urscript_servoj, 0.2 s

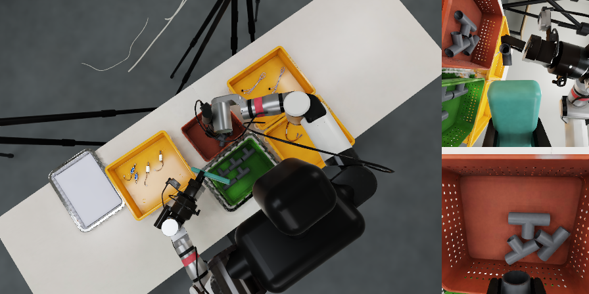R joints -99 -34 82 -69 -87 67 -35, 426 -25 145, 4 7 -100, 9 -99 -6, 22. L joints -1 30 7 -105 112 63 81, 290 146 206, 56 -81 -18, 26 -3 96, 28. Camera 244 81 1271, 9 -6 -99, -58 -81 0
servoj([-1.7286, -0.5896, 1.4386, -1.2075, -1.5098, 1.1709, -0.6153]) # right
rq_move(120) # right
servoj([-0.0120, 0.5259, 0.1279, -1.8314, 1.9622, 1.0940, 1.4192]) # left
rq_move(87) # left

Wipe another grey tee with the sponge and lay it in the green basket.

servoj([-1.7636, -0.5956, 1.4003, -1.3069, -1.5014, 1.2922, -0.2988]) # right
rq_move(255) # right
servoj([-0.0072, 0.4682, 0.0215, -1.9192, 1.8661, 0.9875, 1.3136]) # left
rq_move(255) # left
